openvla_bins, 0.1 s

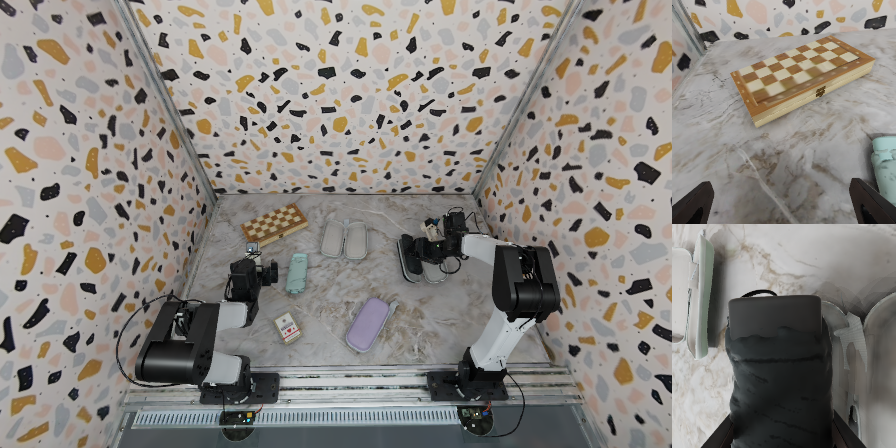R 268 105 973, -55 22 81, 82 32 47, 54. L -258 127 918, -10 -40 91, 99 -1 11, 94. Camera 870, 1 -64 -77

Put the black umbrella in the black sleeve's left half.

128 129 128 128 128 128 36 128 128 128 128 128 128 255
